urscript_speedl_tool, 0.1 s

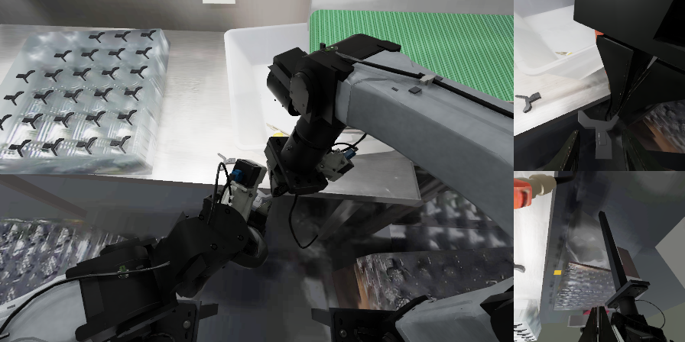R 26 420 171, -32 92 -22, 32 -11 -94, 3. L -11 422 153, 47 55 69, 85 -8 -52, 42. Camera 559, -2 89 45, 100 2 0

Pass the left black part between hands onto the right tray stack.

speedl(in_tool([0.008, -0.003, 0.001, 0.00, 0.00, 0.00]), a=5) # right
rq_move(255) # right
speedl(in_tool([0.007, 0.000, -0.004, 0.00, 0.00, 0.00]), a=5) # left
rq_move(138) # left
